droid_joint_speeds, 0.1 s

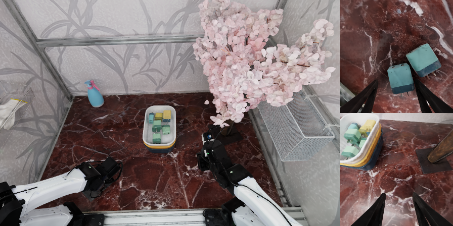R joints 26 45 26 -27 11 10, 240 -226 128, 70 12 -71, 18 -98 1, 57. L joints -41 70 26 -47 -21 -87, 150 254 26, 23 28 -93, 72 -69 -3, 74. Camera -122 -76 873, 63 0 -78, -3 -100 -2

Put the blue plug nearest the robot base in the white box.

[0.00, 0.00, 0.00, 0.00, 0.00, 0.00, 0.39, -0.04, -0.03, 0.02, -0.03, 0.00, -0.03, 0.21]
